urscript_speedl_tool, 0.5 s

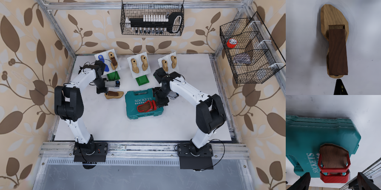R 64 827 388, -30 95 -6, 22 1 -97, 74. L -268 864 480, 7 100 1, 14 0 -99, 0. Camera 947, -2 88 47, 100 2 0

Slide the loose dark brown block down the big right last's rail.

speedl(in_tool([0.000, 0.000, 0.000, 0.00, 0.00, 0.00]), a=5) # right
rq_move(55) # right
speedl(in_tool([-0.003, 0.002, -0.005, 0.00, 0.00, -0.05]), a=5) # left
rq_move(255) # left
